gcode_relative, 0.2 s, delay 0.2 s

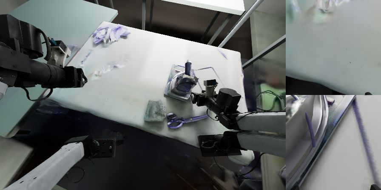R 274 -275 15, 78 11 -61, 11 -99 -5, 78. L 258 329 214, 41 0 -91, 1 -100 0, 70. Camera 38 78 562, 39 -3 -92, -4 -100 2

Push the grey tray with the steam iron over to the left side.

T1 G91 G1 X-5.3 Y4.8 Z-0.7 A0.3 B0.0 C0.0 S79.9
T2 G91 G1 X0.0 Y0.0 Z0.0 A0.0 B0.0 C0.0 S70.2
